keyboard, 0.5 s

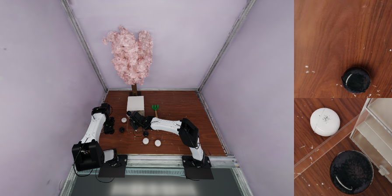R -115 766 386, -46 75 47, 63 -10 77, 54. L -283 748 315, 0 100 0, -22 0 97, 70. Camera 876, -1 77 64, 100 1 0

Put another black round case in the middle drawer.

R> d35 r10 s40 k2 e7 j2 x1 L> d2 f1 w1
